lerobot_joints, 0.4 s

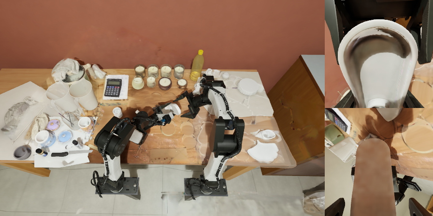R joints 0 107 91 -76 -54 39, 346 -86 188, -1 81 -59, -64 -45 -62, 85. L joints -26 109 33 77 29 39, 363 -50 152, 57 -82 3, -62 -45 -64, 60. Camera -110 -14 948, 51 2 -86, 2 -100 -1
{"right_j1.pos": -0.2, "right_j2.pos": 107.0, "right_j3.pos": 91.3, "right_j4.pos": -75.6, "right_j5.pos": -54.0, "right_j6.pos": 38.8, "right_grip.pos": 91, "left_j1.pos": -26.2, "left_j2.pos": 108.7, "left_j3.pos": 33.4, "left_j4.pos": 77.0, "left_j5.pos": 29.3, "left_j6.pos": 39.2, "left_grip.pos": 64}

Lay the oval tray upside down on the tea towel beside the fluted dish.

{"right_j1.pos": 1.7, "right_j2.pos": 106.7, "right_j3.pos": 89.3, "right_j4.pos": -68.3, "right_j5.pos": -53.4, "right_j6.pos": 43.2, "right_grip.pos": 92, "left_j1.pos": -26.2, "left_j2.pos": 108.7, "left_j3.pos": 33.4, "left_j4.pos": 77.0, "left_j5.pos": 29.3, "left_j6.pos": 39.2, "left_grip.pos": 50}
